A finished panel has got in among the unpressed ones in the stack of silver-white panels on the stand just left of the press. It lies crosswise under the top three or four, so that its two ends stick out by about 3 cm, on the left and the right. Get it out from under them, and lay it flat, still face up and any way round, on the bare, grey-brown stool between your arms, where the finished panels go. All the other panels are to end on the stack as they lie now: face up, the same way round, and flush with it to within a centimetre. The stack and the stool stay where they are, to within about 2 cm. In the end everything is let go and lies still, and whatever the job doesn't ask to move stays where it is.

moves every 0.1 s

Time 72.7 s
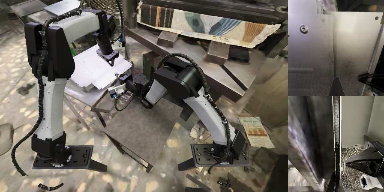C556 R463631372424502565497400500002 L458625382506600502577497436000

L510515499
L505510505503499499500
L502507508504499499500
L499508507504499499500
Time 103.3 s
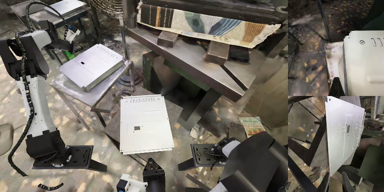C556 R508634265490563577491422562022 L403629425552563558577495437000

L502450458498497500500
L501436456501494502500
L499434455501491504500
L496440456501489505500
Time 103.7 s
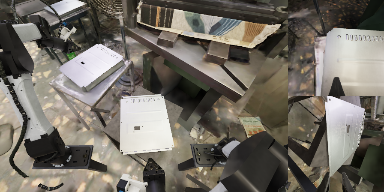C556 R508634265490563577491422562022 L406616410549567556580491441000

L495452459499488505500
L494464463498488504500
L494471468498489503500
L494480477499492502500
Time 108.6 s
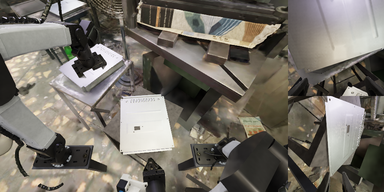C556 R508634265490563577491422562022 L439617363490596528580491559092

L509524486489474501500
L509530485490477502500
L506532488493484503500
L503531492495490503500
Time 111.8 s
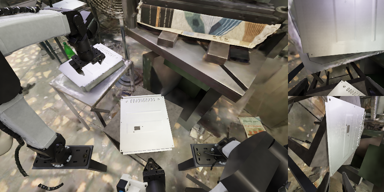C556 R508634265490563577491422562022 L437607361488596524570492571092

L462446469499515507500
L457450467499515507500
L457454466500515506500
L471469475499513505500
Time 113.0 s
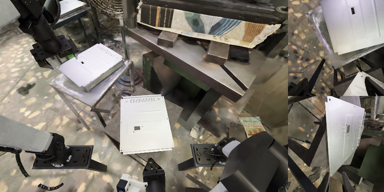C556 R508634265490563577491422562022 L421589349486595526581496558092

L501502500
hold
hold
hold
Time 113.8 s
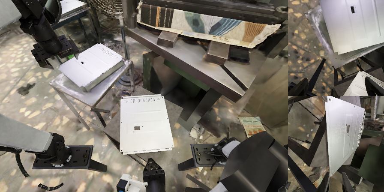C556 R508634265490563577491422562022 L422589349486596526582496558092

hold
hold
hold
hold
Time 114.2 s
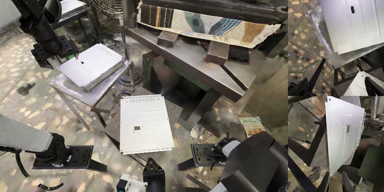C556 R508634265490563577491422562022 L422589349486596526582496558092

done
